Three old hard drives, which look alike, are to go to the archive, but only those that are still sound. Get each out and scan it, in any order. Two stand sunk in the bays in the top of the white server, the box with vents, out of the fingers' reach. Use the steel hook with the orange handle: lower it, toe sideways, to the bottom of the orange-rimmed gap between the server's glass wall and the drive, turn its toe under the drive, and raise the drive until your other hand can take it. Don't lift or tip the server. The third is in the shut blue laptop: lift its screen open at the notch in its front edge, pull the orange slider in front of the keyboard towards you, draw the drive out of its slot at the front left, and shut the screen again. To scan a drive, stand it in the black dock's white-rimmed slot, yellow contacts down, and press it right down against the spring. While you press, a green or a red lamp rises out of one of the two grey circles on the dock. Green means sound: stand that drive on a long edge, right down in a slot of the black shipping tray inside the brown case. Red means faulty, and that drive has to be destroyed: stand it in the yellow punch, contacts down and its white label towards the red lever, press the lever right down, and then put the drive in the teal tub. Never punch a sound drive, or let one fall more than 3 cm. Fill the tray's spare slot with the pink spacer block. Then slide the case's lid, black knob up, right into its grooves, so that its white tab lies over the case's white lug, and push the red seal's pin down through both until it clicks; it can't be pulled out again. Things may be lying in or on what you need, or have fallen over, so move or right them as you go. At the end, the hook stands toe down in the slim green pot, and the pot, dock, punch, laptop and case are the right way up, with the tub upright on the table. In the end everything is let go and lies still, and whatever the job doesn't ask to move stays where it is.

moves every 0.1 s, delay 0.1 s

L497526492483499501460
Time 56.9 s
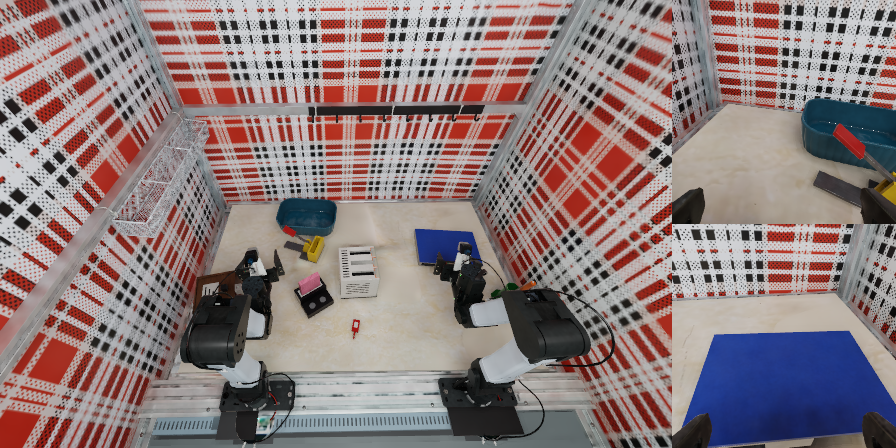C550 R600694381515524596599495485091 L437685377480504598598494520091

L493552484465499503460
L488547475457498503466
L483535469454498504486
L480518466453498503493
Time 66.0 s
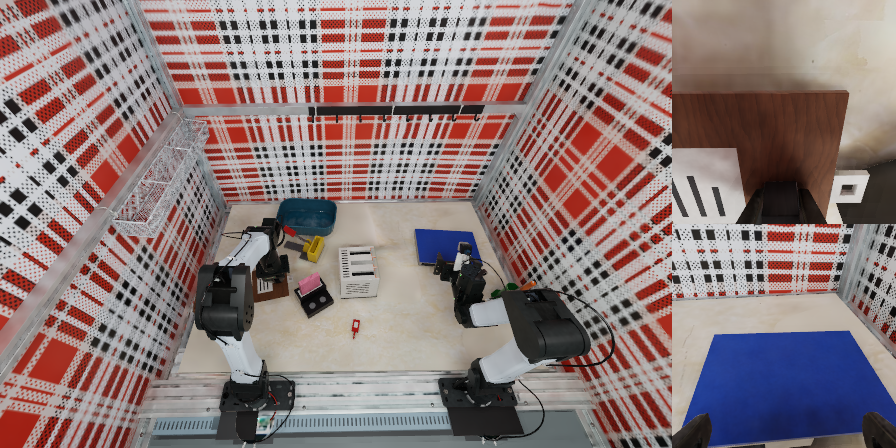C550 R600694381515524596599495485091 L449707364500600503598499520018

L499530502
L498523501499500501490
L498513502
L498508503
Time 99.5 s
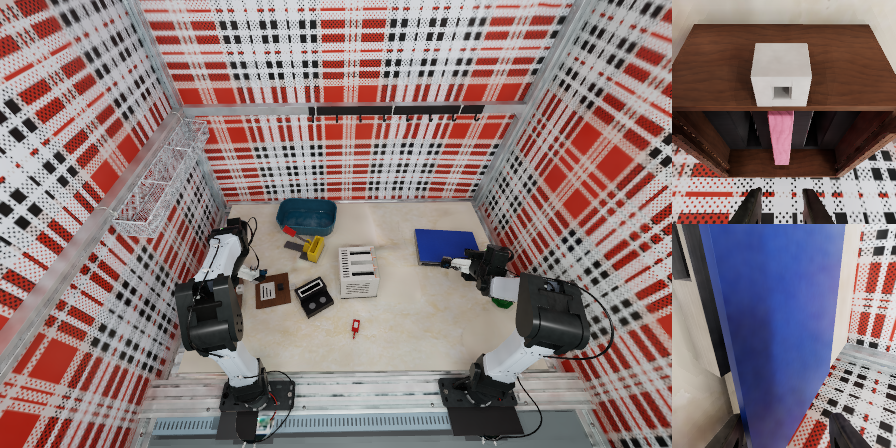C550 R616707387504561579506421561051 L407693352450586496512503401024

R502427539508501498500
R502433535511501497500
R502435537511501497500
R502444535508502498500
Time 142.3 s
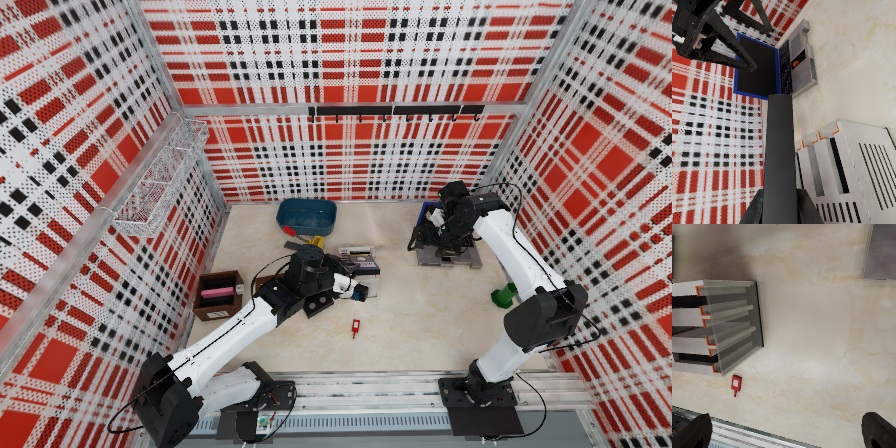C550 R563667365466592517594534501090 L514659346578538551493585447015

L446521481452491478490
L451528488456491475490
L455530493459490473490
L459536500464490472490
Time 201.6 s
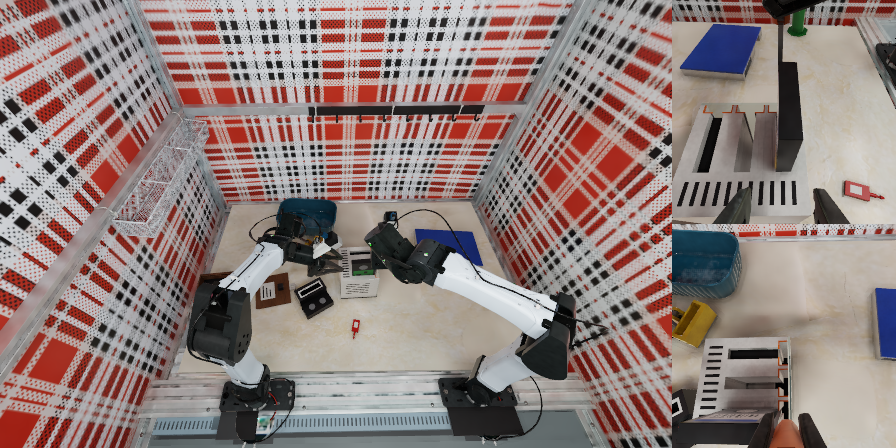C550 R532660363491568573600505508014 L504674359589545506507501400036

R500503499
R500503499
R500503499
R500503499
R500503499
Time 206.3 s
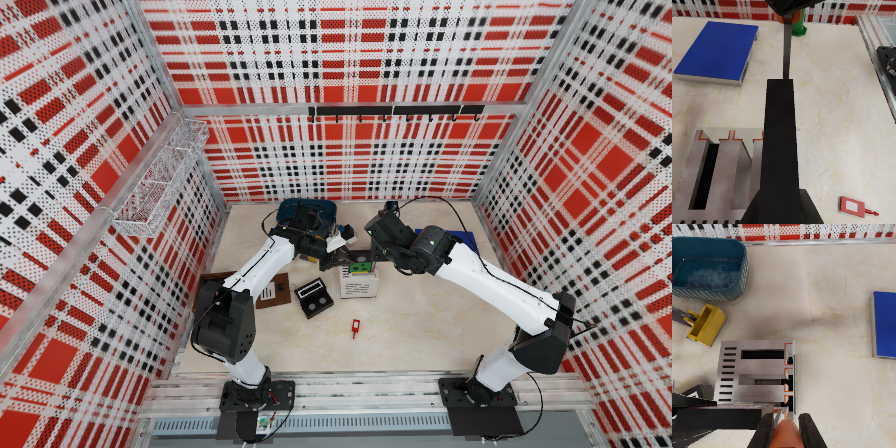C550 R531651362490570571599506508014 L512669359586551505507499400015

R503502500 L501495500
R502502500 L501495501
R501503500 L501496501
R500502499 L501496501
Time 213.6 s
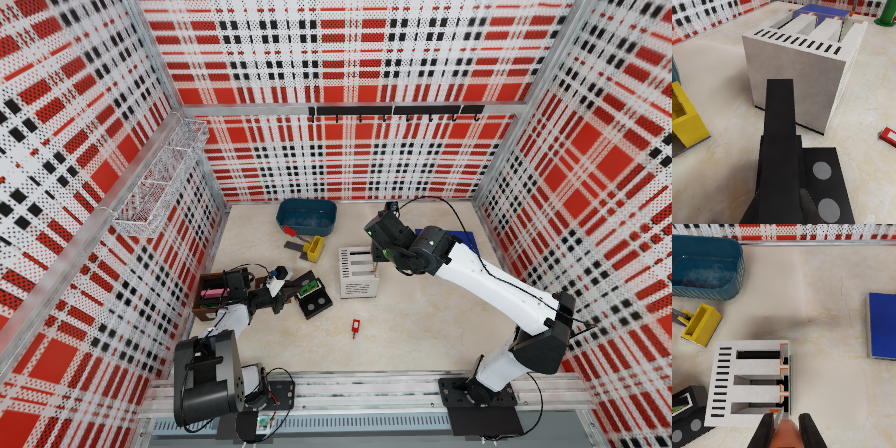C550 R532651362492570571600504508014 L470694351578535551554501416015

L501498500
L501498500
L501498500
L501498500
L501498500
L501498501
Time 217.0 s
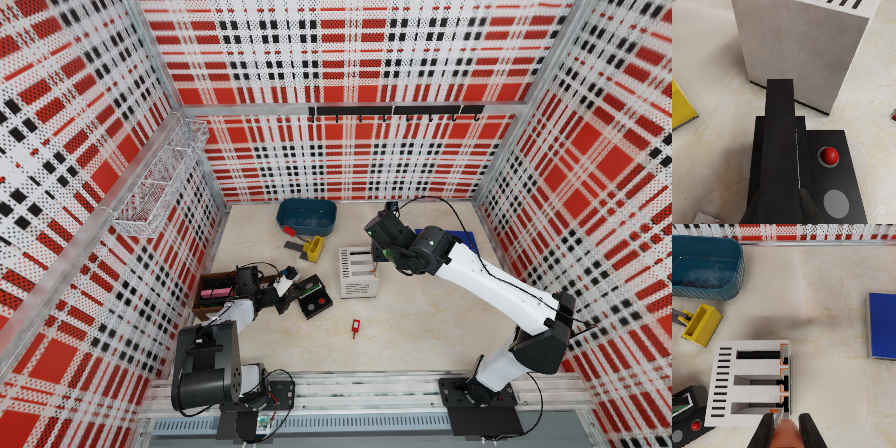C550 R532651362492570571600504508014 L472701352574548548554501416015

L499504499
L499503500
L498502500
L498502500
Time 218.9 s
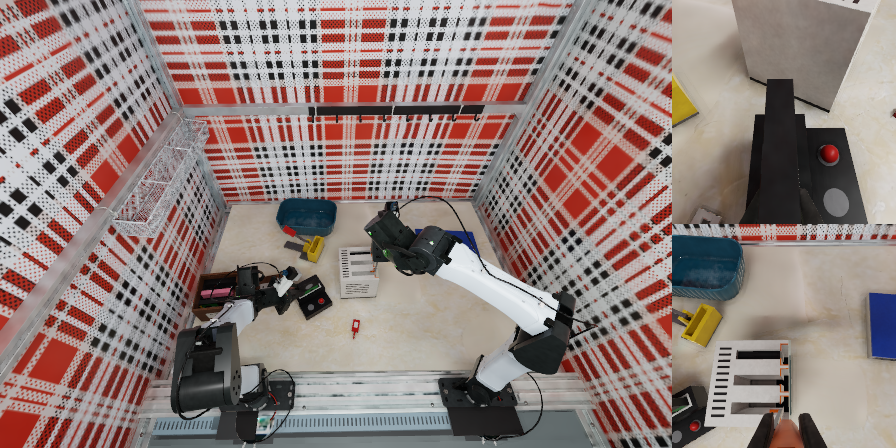C550 R532651362492570571600504508014 L472701352572550548554501416015

L500490501
L500490501
L500490501
L500490501
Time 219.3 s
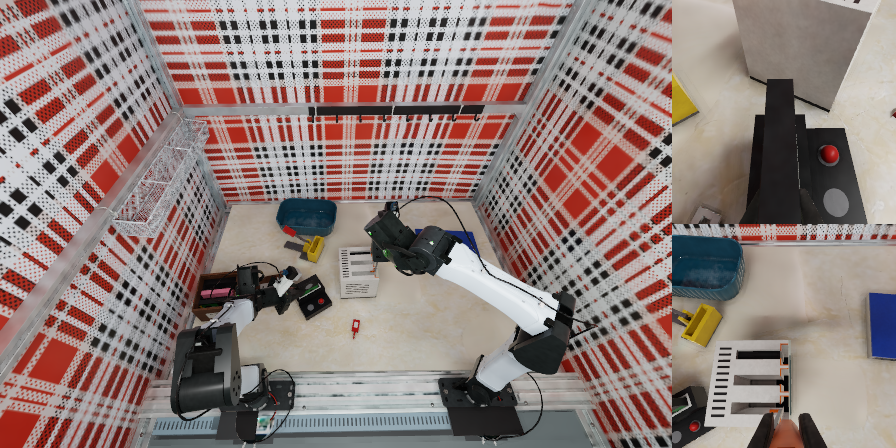C550 R532651362492570571600504508014 L472701352572550548555501416015

L500490501
L500491501
L500493501
L501494501
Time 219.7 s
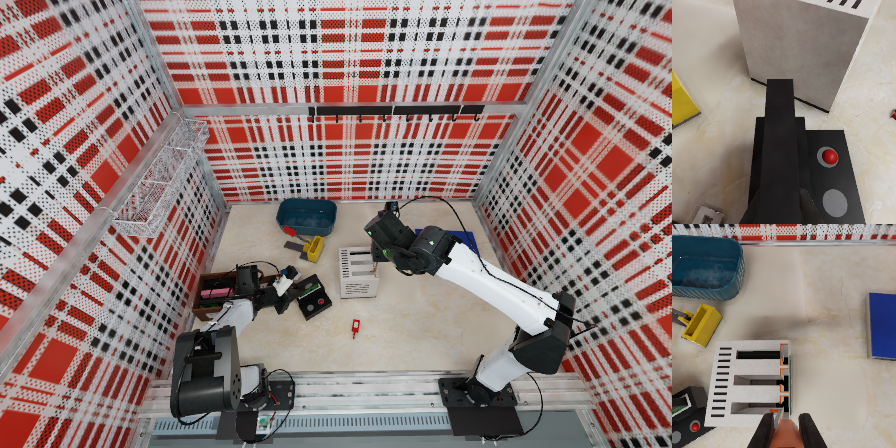C550 R532651362492570571600504508014 L471700352572550548555501416015

L501495501
L501496502
L501496502
L501497502
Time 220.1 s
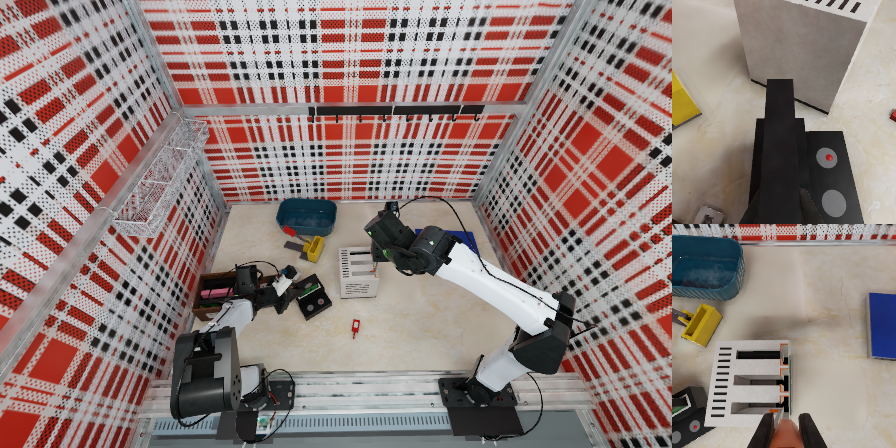C550 R532651362492570571600504508014 L471700352572550548555501416015

L501497502
L501498502
L501498502
L501498502
L501498502
L501498502
L501498502
L501498501
L501498501
L501498501
L501497499
L500495497500500499490
L500493497
L500491496
L500488496
L500486496
L500486496
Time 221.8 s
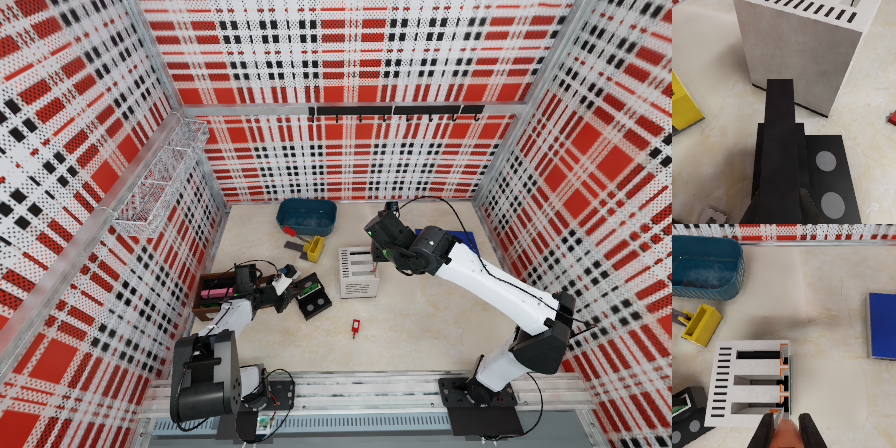C550 R532651362492570571600504508014 L471697352572549548555502416015

L500487495
L500486495
L500484495
L500481496
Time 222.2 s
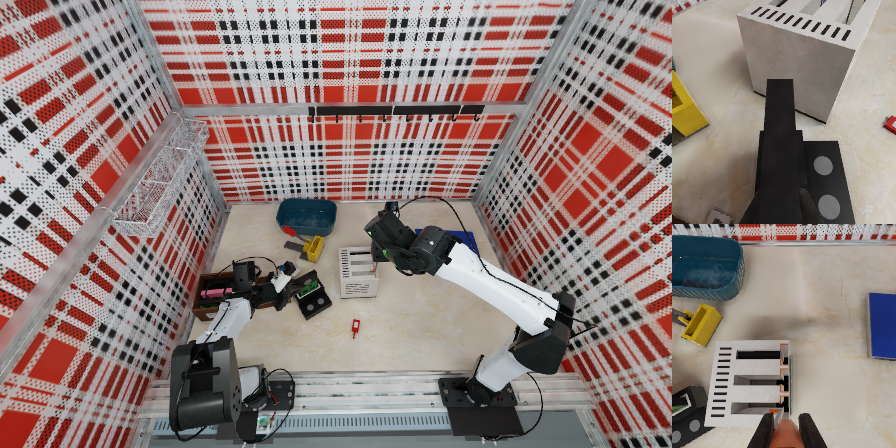C550 R532651362492570571600504508014 L471693352573549549555502416015

L499480498500500499490
L499485497
L500494494
L501500492497500499490
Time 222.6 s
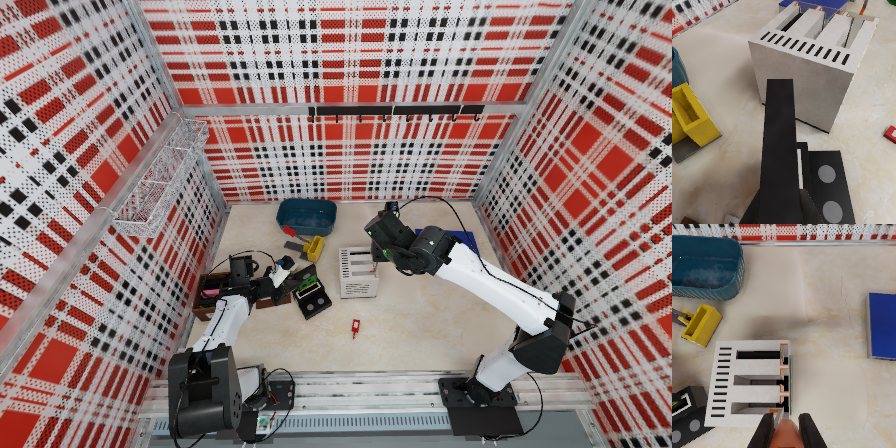C550 R532651362492570571600504508014 L471688353572547550555504417015

L501500493497500499490
L501500493
L501500493
L501500494
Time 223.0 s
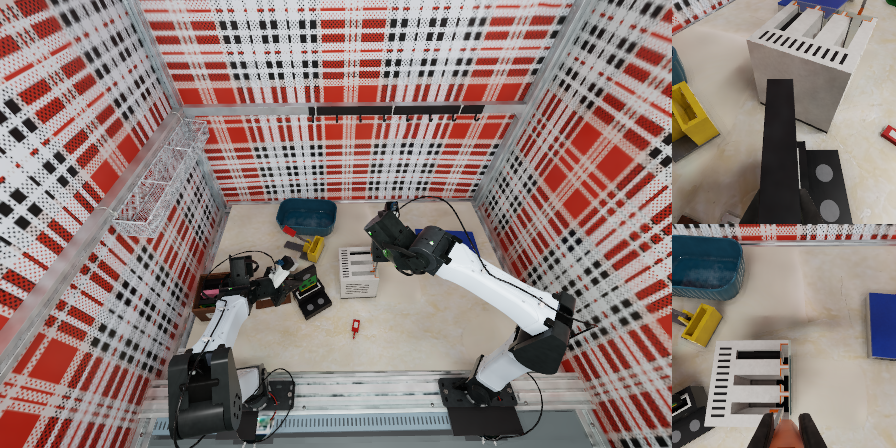C550 R532651362492570571600504508014 L471688353572548550555504417015

L501501496
L501502498
L500502499
hold
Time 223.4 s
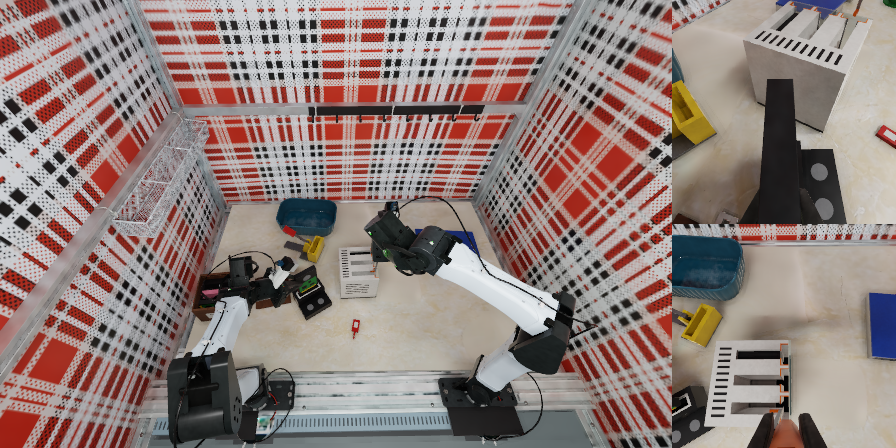C550 R532651362492570571600504508014 L471687352573548549555503416015

hold
L496496515498491503490
L492492530497483507490
L493477554502474508490
L494463574509468508490
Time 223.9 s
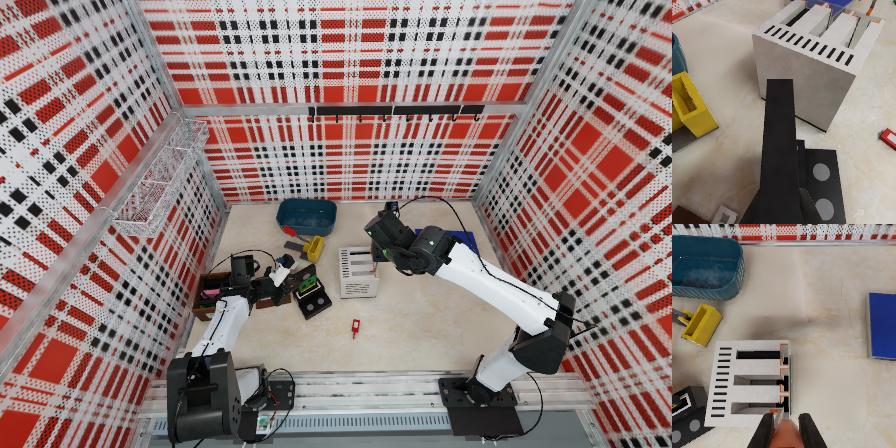C550 R532651362492570571600504508014 L471687354568551552560500420015

L499461587514463502490
L501464592517459496490
L502478585517460490490
L501485579517462487490
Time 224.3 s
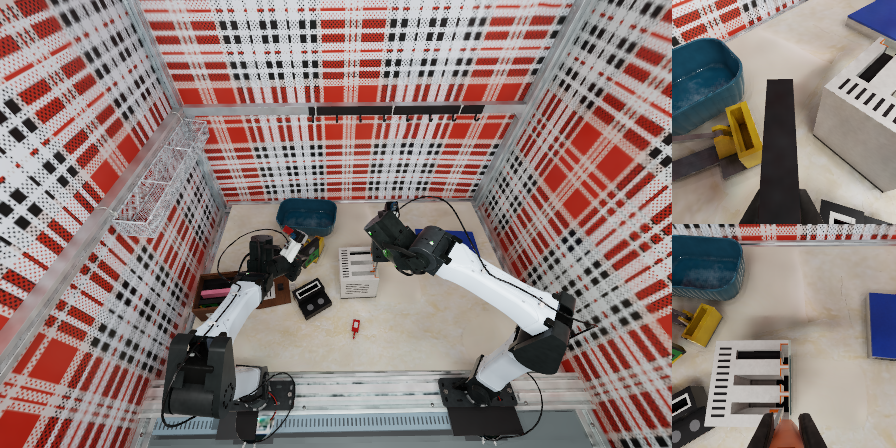C550 R532651362492570571600504508014 L475682374551550570578506438015

L499489566518468487490
L499489556519474487490
L496491539517481490490
L495496525515486493490
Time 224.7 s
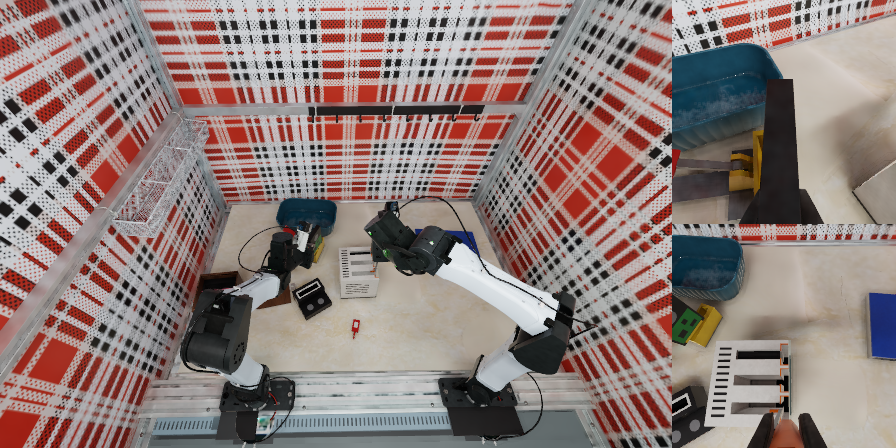C550 R532651362492570571600504508014 L478688390537543582591501459015

L494497514511490496490
L495500510509492498490
L496495509508493499490
L497493509507494500490
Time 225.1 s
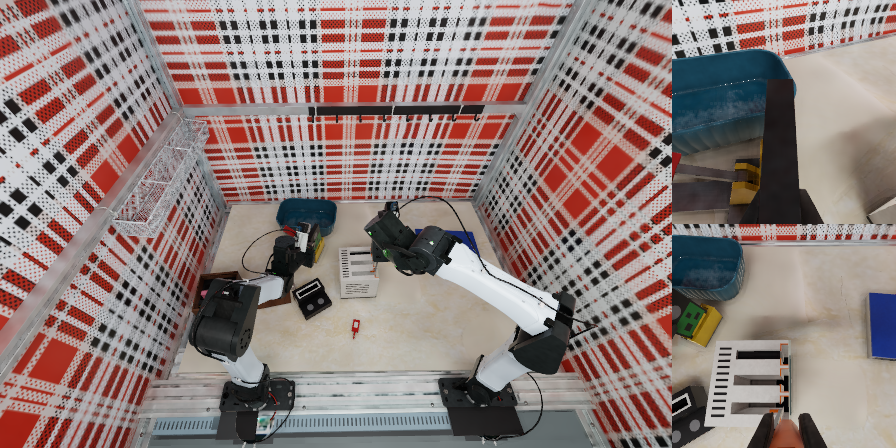C550 R532651362492570571600504508014 L478691393534538586593499464015

L496492507506495500490
L496493507506495500490
L496493507506495500490
L496493507506494500490
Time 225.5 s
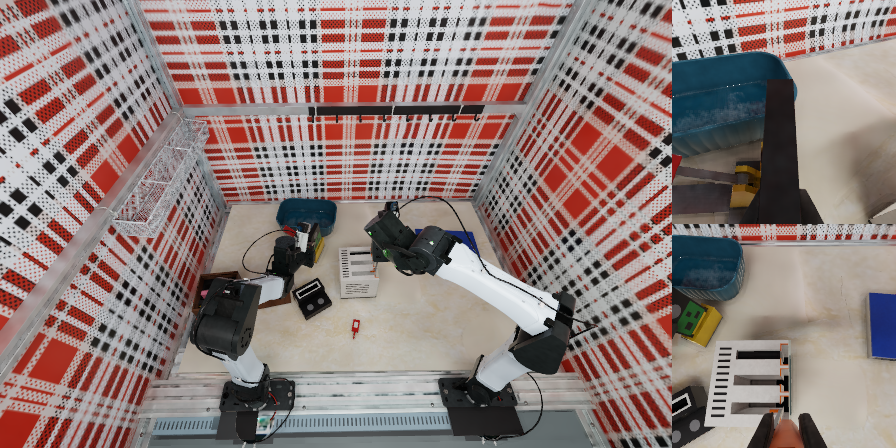C550 R532651362492570571600504508014 L478691393533537587594499465015

L497494506505495500490
L498495504504497500490
L498496503503498500490
L498498501
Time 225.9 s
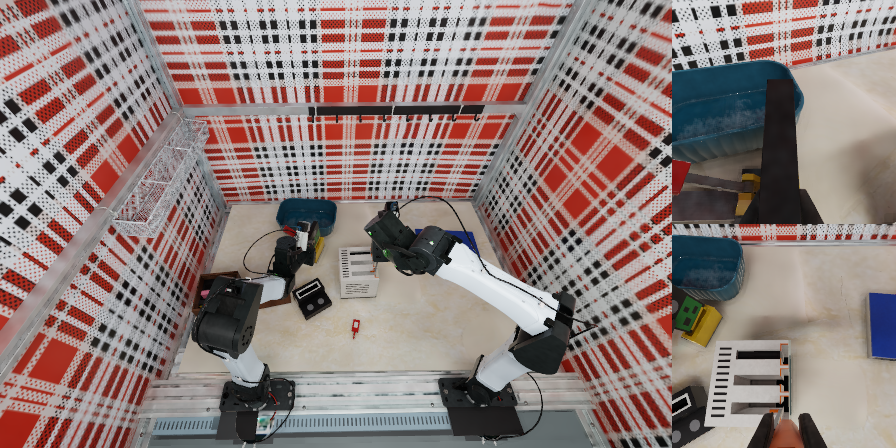C550 R532651362492570571600504508014 L477689395530534589595501468015

hold
hold
hold
hold
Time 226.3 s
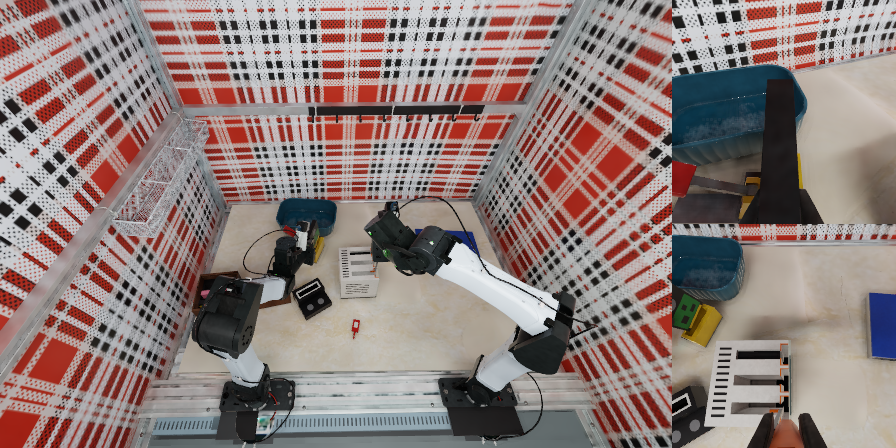C550 R532651362492570571600504508014 L477689395529532590595501469015

L501503500
L501504500
L500505500
L500505500
L500505501499500500490
L500504501
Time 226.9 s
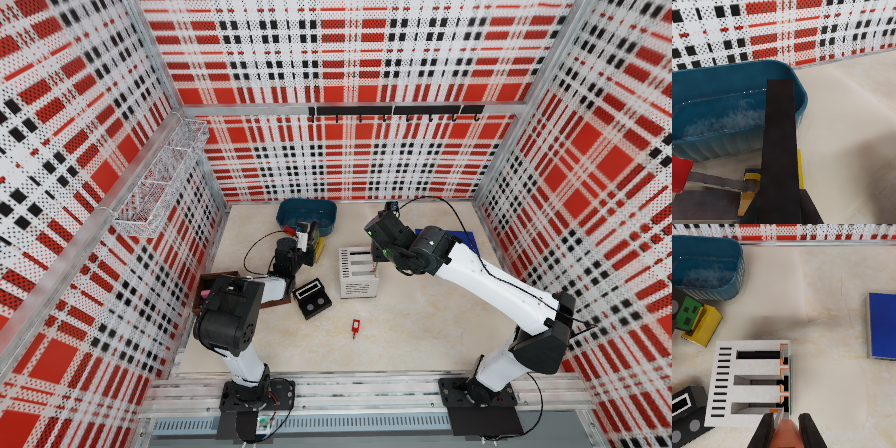C550 R532651362492570571600504508014 L477691395529533590595501469015

L500504501
L500505501499501501490
L500507501
L500509500
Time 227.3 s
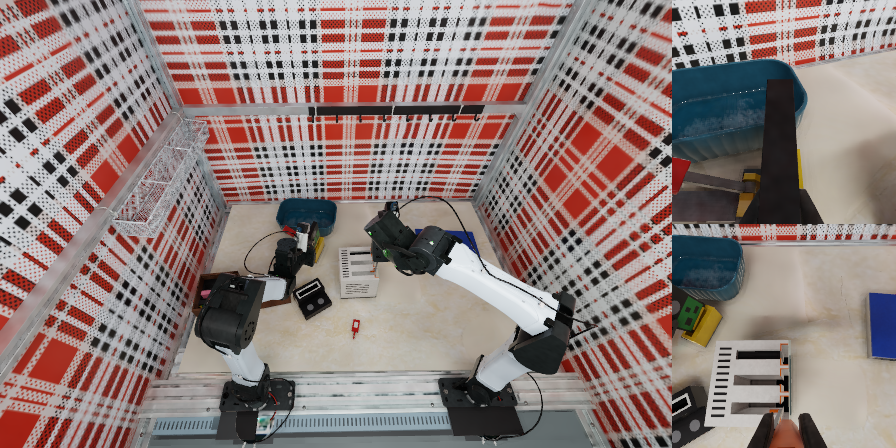C550 R532651362492570571600504508014 L477691395529533590595501469015

L499509500
L499505500
hold
hold
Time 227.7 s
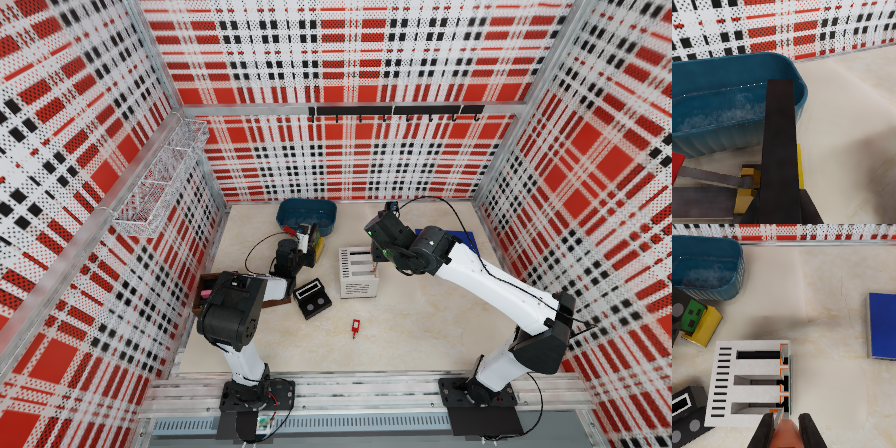C550 R532651362492570571600504508014 L477694395529534589595500469015

L499500498
L498499496
L498499494
L497499492
L498499493
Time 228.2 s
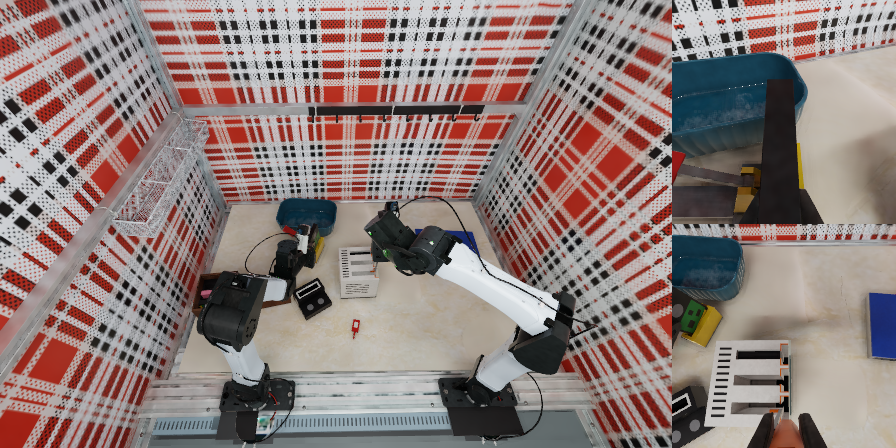C550 R532651362492570571600504508014 L477694395529534589595500469015

L498498494
L499496497
L499496497
L499495497
L499496497
L499496497
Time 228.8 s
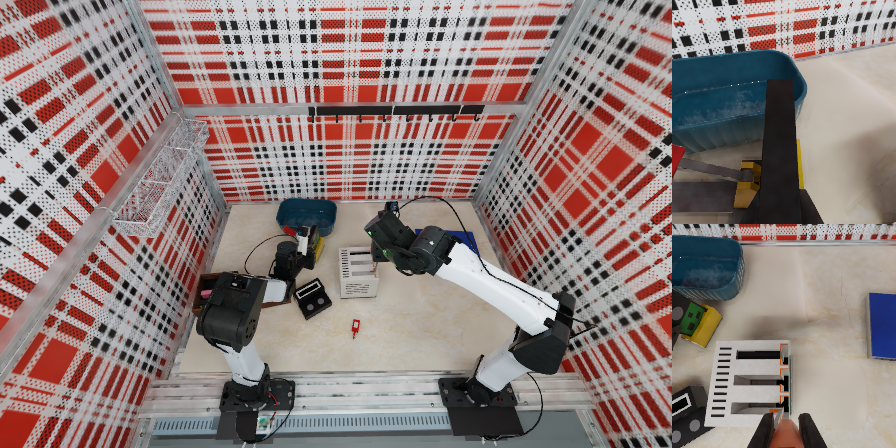C550 R532651362492570571600504508014 L477694394529534589595500469015

L499498498
hold
L499502499
L499502499
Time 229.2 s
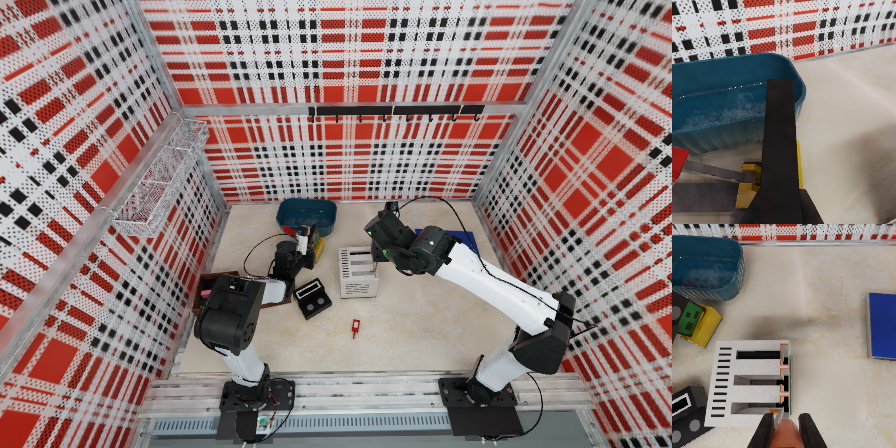C550 R532651362492570571600504508014 L477693393529534589595501468015

L499502499
L499502499
hold
hold
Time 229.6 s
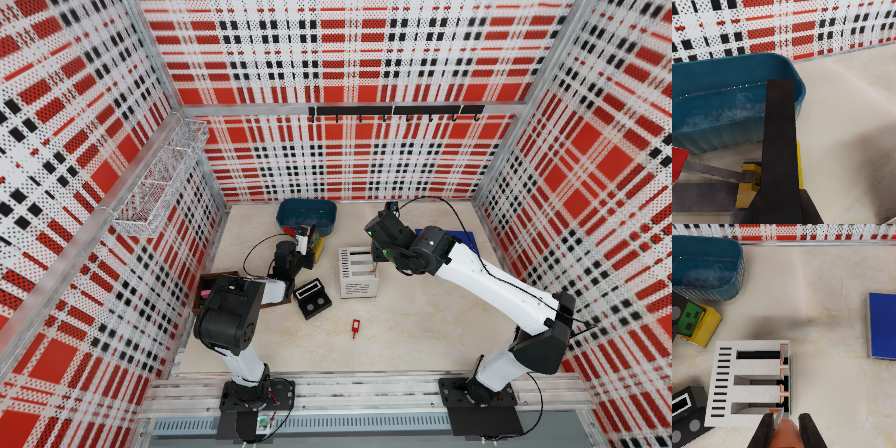C550 R532651362492570571600504508014 L476693393530534589595501468015

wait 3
L499508499496501501490
L499515498492502503490
L500515500491502503490
L502514502490501504490
L503513503490501504490
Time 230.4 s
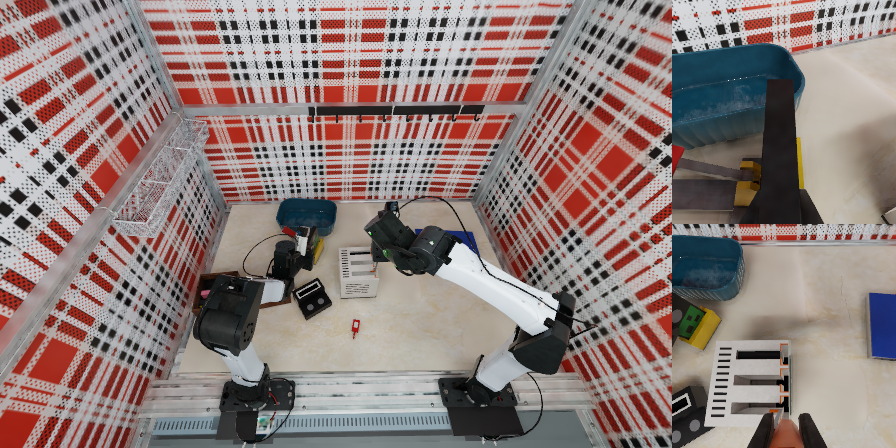C550 R532651362492570571600504508014 L476695393531537588594501467015

L504514503490501504490
L504510505492500503490
L505506508494500503490
L505507509496500502490
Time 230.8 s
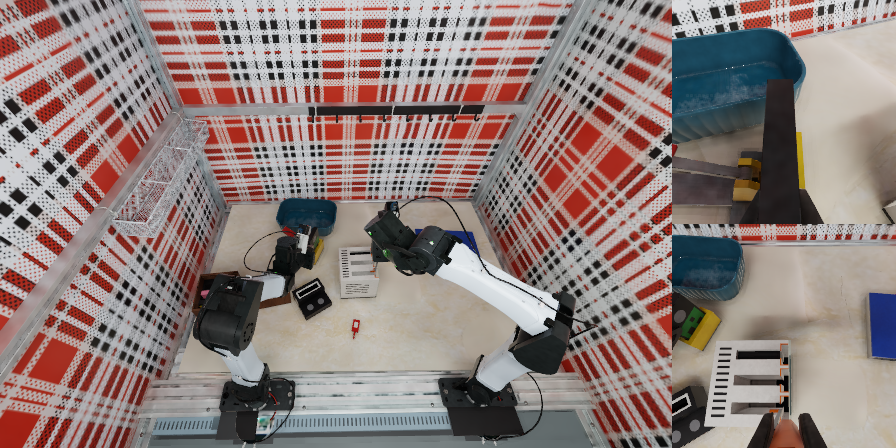C550 R532651362492570571600504508014 L476696393530545584594501466015

L504510509
L503512508
L503511508
L504508508
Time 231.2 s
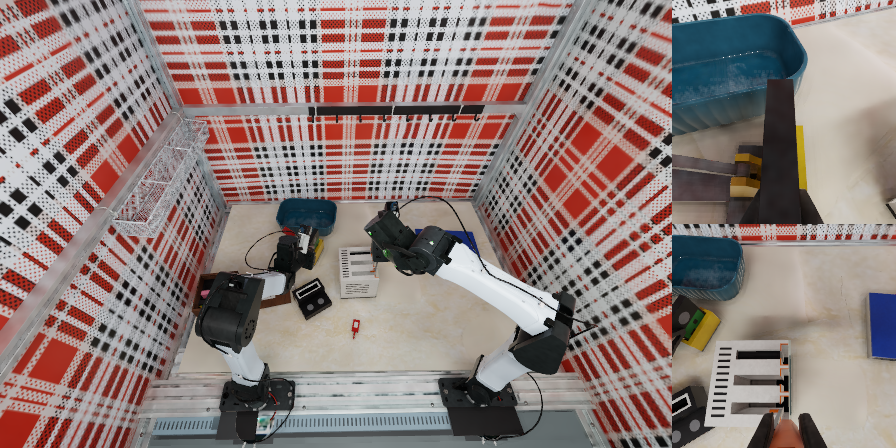C550 R532651362492570571600504508014 L476699394530549582594501466015

L504507507
L503507506501500500490
L503507506
L503505506
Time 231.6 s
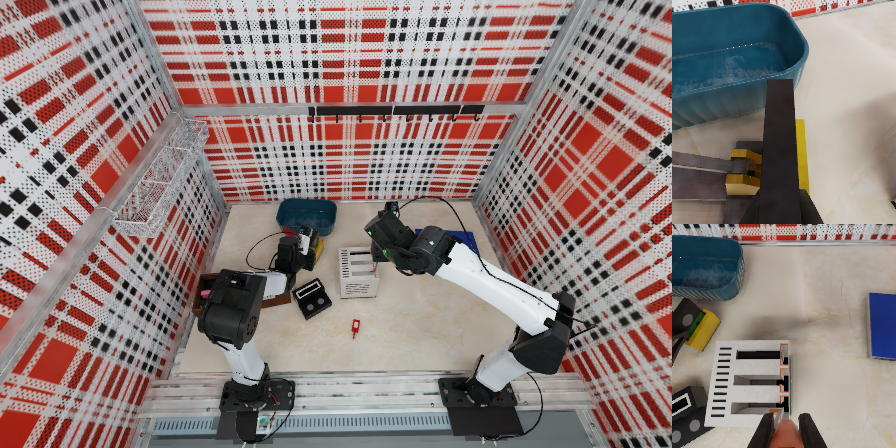C550 R532651362492570571600504508014 L476702394529550581594501466015

L504504506
L504502505
L504502505
L504502505
L504501505
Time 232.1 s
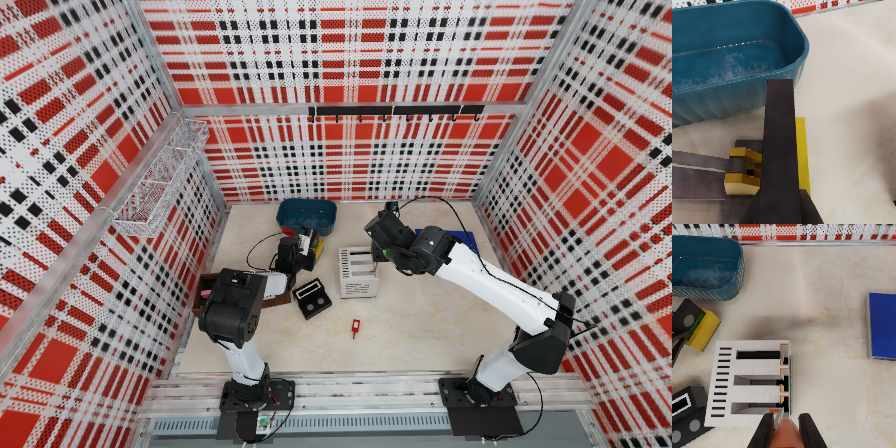C550 R532651362492570571600504508014 L476702394529550581594501466015

L503500505
L502500504
L502500503
L501500502
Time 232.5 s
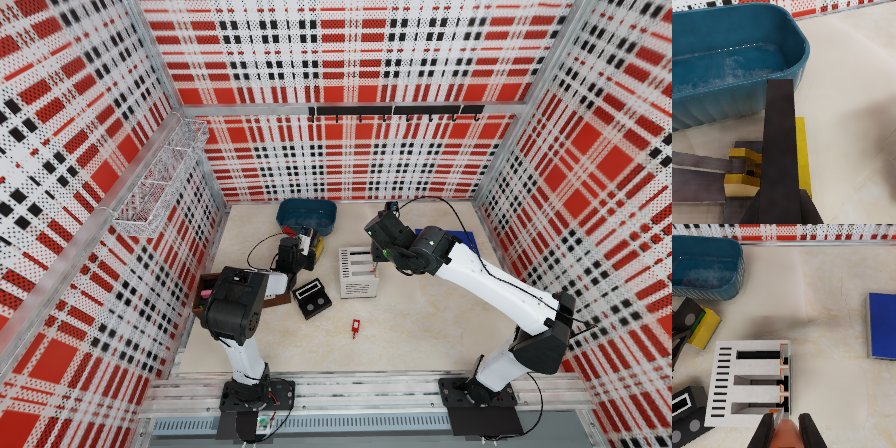C550 R532651362492570571600504508014 L477703395530549582594501466015

hold
hold
hold
L501500501499500500517
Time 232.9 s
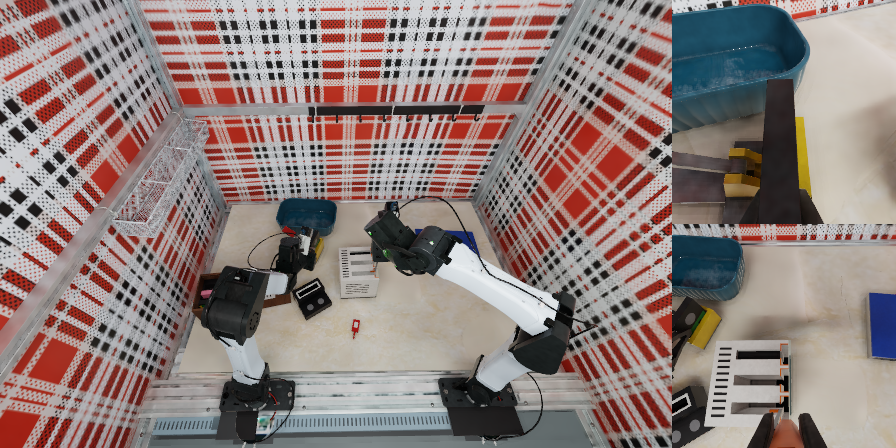C550 R532651362492570571600504508014 L477703395529548582594501466015

L501500501499500500517
L500500500499500500515
hold
L499502498
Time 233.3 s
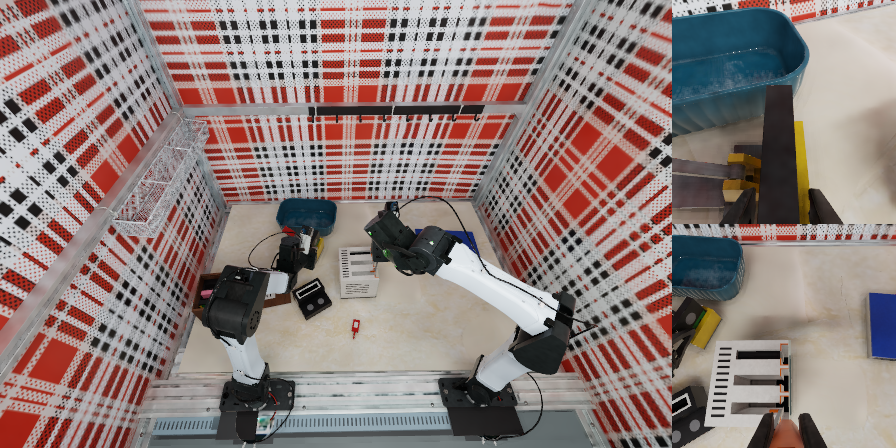C550 R532651362492570571600504508014 L477702396530548583594502466031

L499502498
L497499493497499501500
L494496488495499501500
L492486483496500501500
L491475480
L491468479
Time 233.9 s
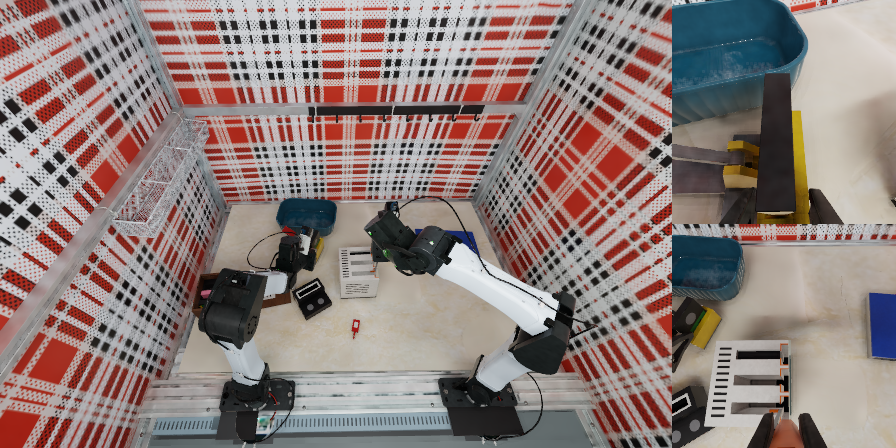C550 R532651362492570571600504508014 L477701393529551581594501465031

L491468478500500500500
L491476481499500500500
L491482484499500500500
L493494489
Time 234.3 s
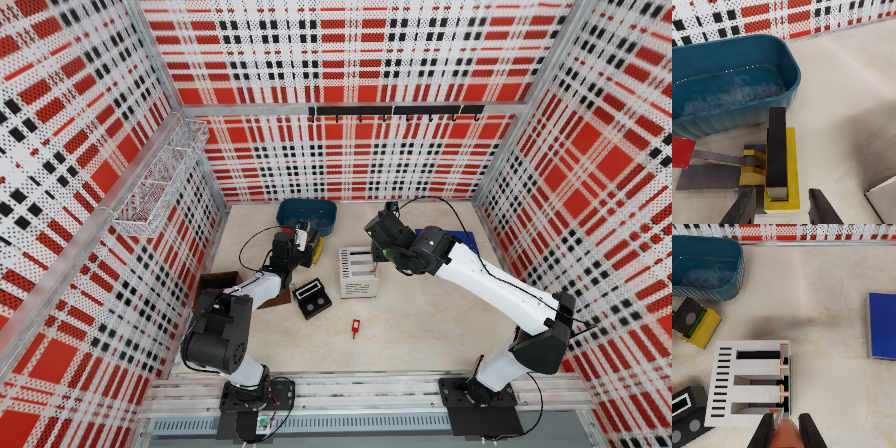C550 R532651362492570571600504508014 L475688389529548583594502466031

L495500492
L497510490494507506500
L498517487489514511500
L496516489487522515500
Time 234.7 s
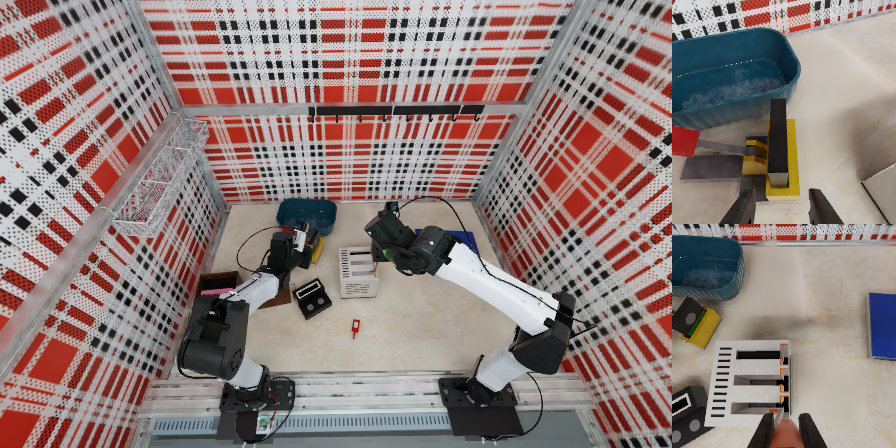C550 R532651362492570571600504508014 L474689387530552580593503464031

L496513492485528516500
L493512496484535516500
L493513495481540515500
L491509498482544509469
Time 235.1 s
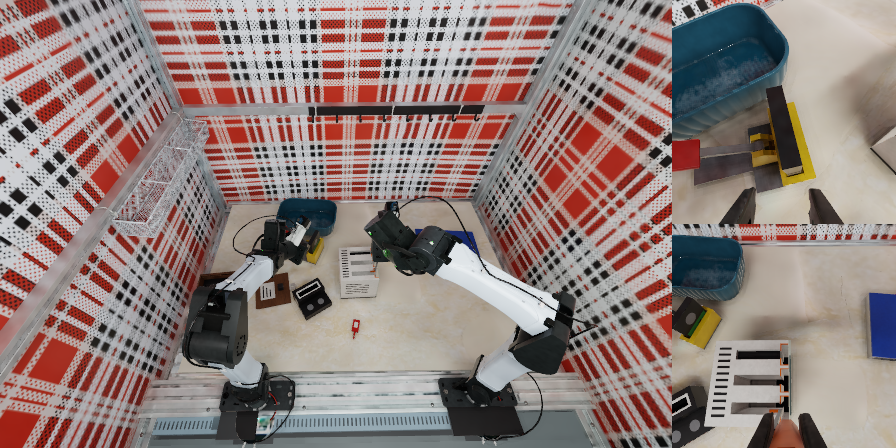C550 R532651362492570571600504508014 L472689389536563569584510447031

L490506498483546503469
L488504502487544496488
L488502504489541490500
L491502503492534487500
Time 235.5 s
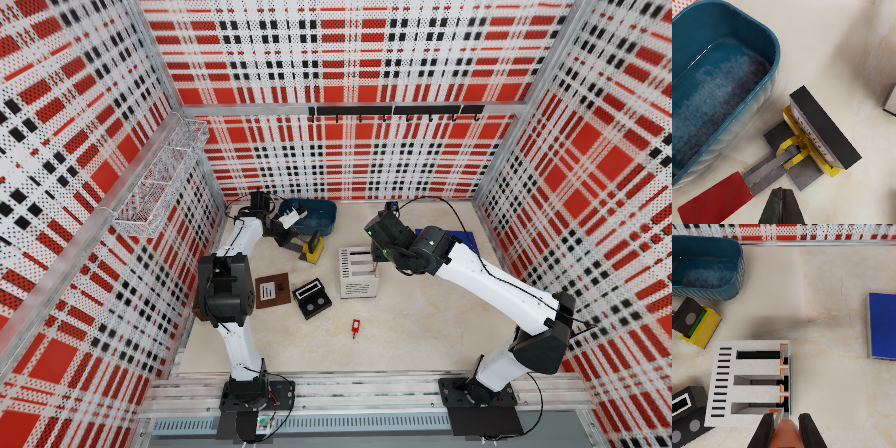C550 R532651362492570571600504508014 L464688401552574542554509416000

L493500502495528485500
L496500496496520486500
L498499497498514487500
L501499491496509489500
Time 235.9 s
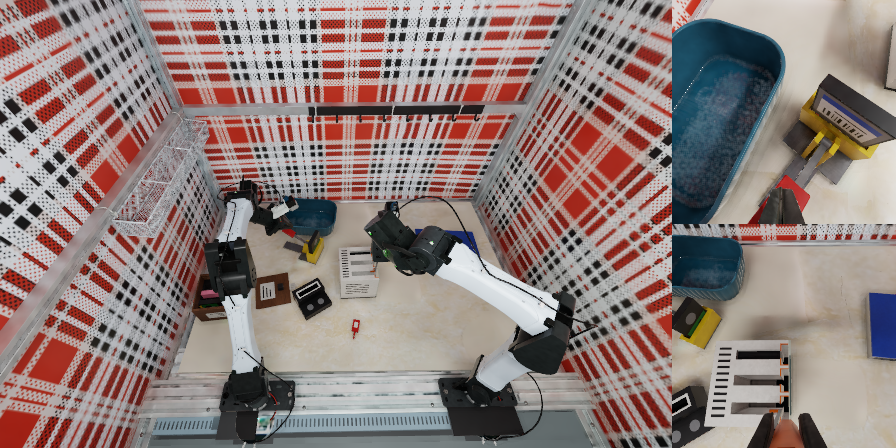C550 R532651362492570571600504508014 L459689409566570528533507406000

L504499488496506491500
L505499487495504493500
L504500488495502494500
L503500490496502494500
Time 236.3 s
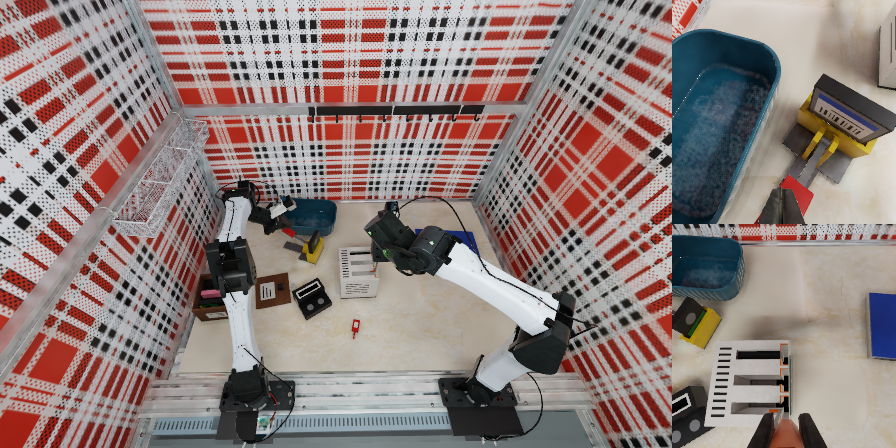C550 R532651362492570571600504508014 L458689409569567525529506404000

L503499491496501494500
L502500493496501495500
L501502495497500496500
L500503497
